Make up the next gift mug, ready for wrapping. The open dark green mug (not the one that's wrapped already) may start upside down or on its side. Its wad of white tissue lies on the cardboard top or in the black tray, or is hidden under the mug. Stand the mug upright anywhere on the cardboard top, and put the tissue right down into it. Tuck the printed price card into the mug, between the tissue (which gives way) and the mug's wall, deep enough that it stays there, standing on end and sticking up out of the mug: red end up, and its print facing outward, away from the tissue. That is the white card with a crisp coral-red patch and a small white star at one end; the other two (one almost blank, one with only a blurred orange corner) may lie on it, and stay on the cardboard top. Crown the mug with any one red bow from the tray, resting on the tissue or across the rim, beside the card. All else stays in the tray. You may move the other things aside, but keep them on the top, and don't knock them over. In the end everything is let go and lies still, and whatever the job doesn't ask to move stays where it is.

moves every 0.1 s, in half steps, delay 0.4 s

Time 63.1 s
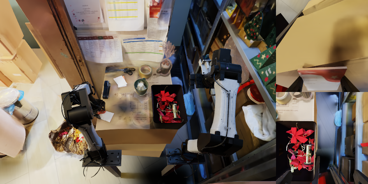C556 R572656361500589546600499502095 L438728355527596489536500593061

L532440538542522528490
L532446538542522528490
L531444541545522529490
L531440545547522528490
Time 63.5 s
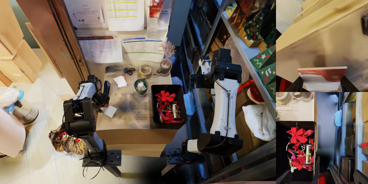C556 R572656361500589546600499502095 L445716360516599505548487587061

L532434549551520527490
L534432548552520526490
L536430547554520525490
L539426548556520524490
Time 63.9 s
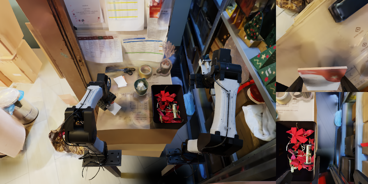C556 R572656361500589546600499502095 L453711363507598520562480576061

L541420549558520523490
L546414549560522522490
L545416552560524522490
L542416555560524524490
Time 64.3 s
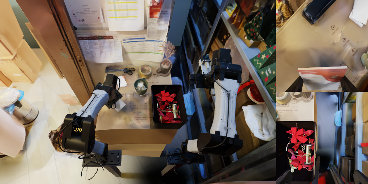C556 R572656361500589546600499502095 L460705367501592538574474562061

L540418556560524524490
L542416555560524524490
L544408554561524522490
L547402553563524521490
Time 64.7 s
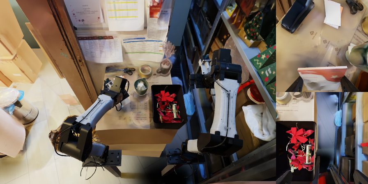C556 R572656361500589546600499502095 L469699372499582557584470545061

L548400550563524521490
L550398545563524521490
L551398542563522521490
L552400539563520521490
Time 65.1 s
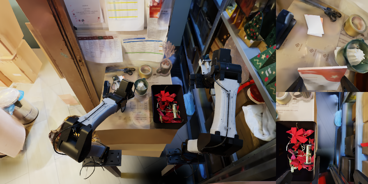C556 R572656361500589546600499502095 L477695377500570572592473526061

L550406536562520519490
L548414530560518518490
L544422528557518517490
L546424527556518515490
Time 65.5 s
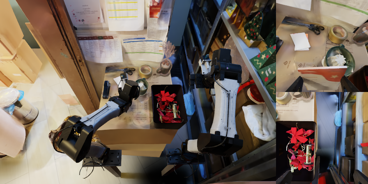C556 R572656361500589546600499502095 L485688381505552585597479507061

L541434525551516513490
L537442522546514509490
L528444517540510505490
L521448512531508500490
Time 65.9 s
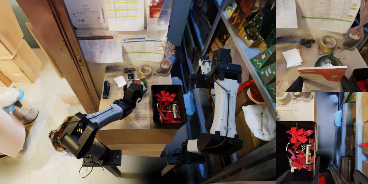C556 R572656361500589546600499502095 L493685384512536593599490492061

L515452508526506499490
L513458505522506496490
L512470503519506498490
L512476503517506498490
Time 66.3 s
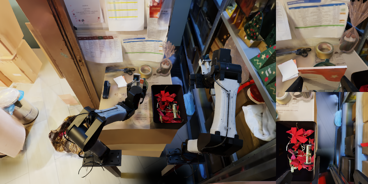C556 R572656361500589546600499502095 L497686387516525596599499484061

L512474503516504497490
L510466502515504495490
L510460502515504495490
L509460500515504495490
